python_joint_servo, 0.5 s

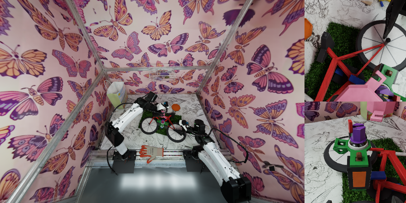R joints 11 36 18 -9 -54 -23, 183 -134 185, 37 89 -27, 92 -38 2, 58. L joints -40 98 99 -59 30 39, 266 -24 268, 4 -68 -73, -100 -6 0, 39. Camera -116 49 883, 64 1 -77, 0 -100 -2
right.servo_j([0.194, 0.630, 0.319, -0.156, -0.942, -0.393])
right.gripper.move(0.058)
left.servo_j([-0.702, 1.706, 1.721, -1.031, 0.518, 0.673])
left.gripper.move(0.039)

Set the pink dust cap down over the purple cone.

right.gripper.move(0.059)
left.servo_j([-0.756, 1.623, 1.662, -1.047, 0.558, 0.703])
left.gripper.move(0.000)
